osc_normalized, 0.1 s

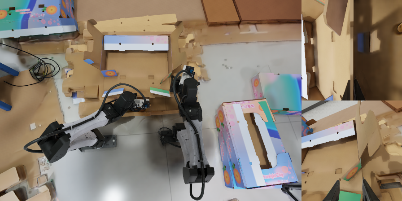R 261 -217 250, 90 9 -42, -5 -95 -32, 34. L 230 0 126, 66 -42 -62, -66 5 -75, 3. Camera -151 -29 1017, 36 -6 -93, -8 -100 3

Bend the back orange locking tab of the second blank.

[0.007, -0.079, 0.059, 0.032, -0.067, -0.093, 0.00, 0.000, 0.000, 0.000, 0.000, 0.000, 0.000, 1.00]
